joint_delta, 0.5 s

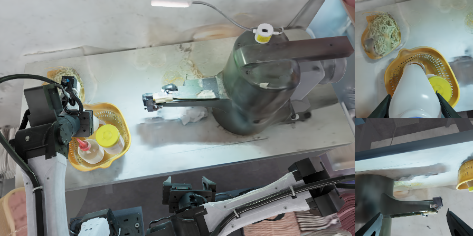R joints 99 77 60 -85 42 -66, 85 -33 165, 68 -5 -73, 15 99 8, 86. L joints 5 67 68 -58 4 14, 294 234 219, 55 -2 -83, -16 -98 -8, 56. Camera -18 17 874, 38 -7 -92, -16 -99 1

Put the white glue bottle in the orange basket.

R500500500500500500499 L506493494515501491460
